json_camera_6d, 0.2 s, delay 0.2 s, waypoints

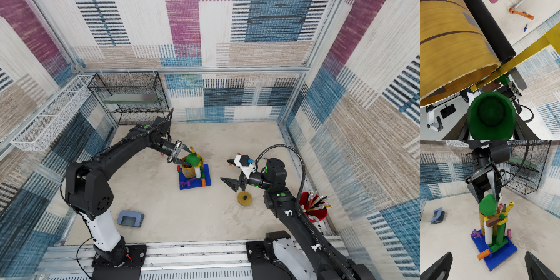R 67 121 637, -90 -22 37, 41 -70 58, 82. L -84 82 692, 85 45 27, 44 -89 8, 43. Camera 794, -1 -62 -78
{"right": {"position": [0.067, 0.121, 0.637], "rotation": [-0.135, -0.679, -0.721, 0.409, -0.701, 0.584], "gripper": 0.082}, "left": {"position": [-0.084, 0.082, 0.692], "rotation": [-0.279, -0.048, 0.959, 0.442, -0.893, 0.084], "gripper": 0.043}}

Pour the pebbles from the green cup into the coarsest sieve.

{"right": {"position": [0.067, 0.121, 0.637], "rotation": [-0.137, -0.680, -0.720, 0.407, -0.701, 0.585], "gripper": 0.082}, "left": {"position": [-0.108, 0.079, 0.654], "rotation": [-0.444, -0.279, 0.852, 0.567, -0.823, 0.026], "gripper": 0.000}}
